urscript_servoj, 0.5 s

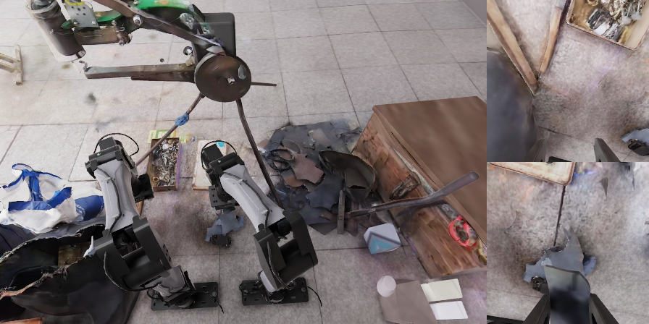R joints 27 87 70 -68 1 18, 247 -5 119, 8 4 -100, 16 -99 -3, 37. L joints 25 88 80 -76 1 5, 257 258 153, 7 3 -100, 35 -94 0, 46. Camera -108 -50 901, 55 -1 -84, -5 -100 -2
servoj([0.4727, 1.5108, 1.2196, -1.1791, 0.0089, 0.3137]) # right
rq_move(153) # right
servoj([0.4373, 1.5414, 1.3900, -1.3295, 0.0181, 0.0857]) # left
rq_move(127) # left

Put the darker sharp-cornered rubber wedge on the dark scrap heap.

servoj([0.4690, 1.4959, 1.2195, -1.1872, 0.0069, 0.3156]) # right
rq_move(170) # right
rq_move(129) # left
